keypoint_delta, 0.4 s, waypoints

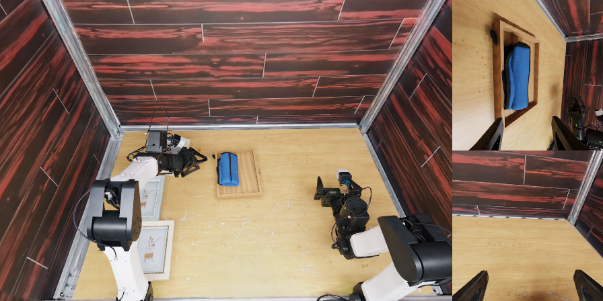R 369 762 490, 9 12 99, 99 -9 -8, 90. L -98 763 567, 75 54 38, 56 -83 6, 50. Camera 882, 0 77 63, 100 0 0

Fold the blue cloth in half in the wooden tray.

R500500500 L499503502498502500504495500
